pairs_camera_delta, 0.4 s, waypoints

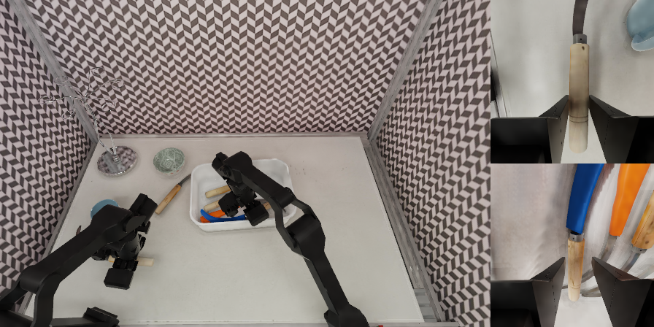R 22 148 966, 23 57 79, -45 -66 60, 33. L -324 276 824, -22 60 77, 9 -77 63, 20. Camera 890, -1 -63 -78

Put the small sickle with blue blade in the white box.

R: position x=+35 y=-39 z=-69 rotation rx=+5.6 ry=+2.9 rz=+14.0 grip=+37 | L: position x=+28 y=-76 z=-48 rotation rx=-0.2 ry=+8.2 rz=+8.1 grip=-20
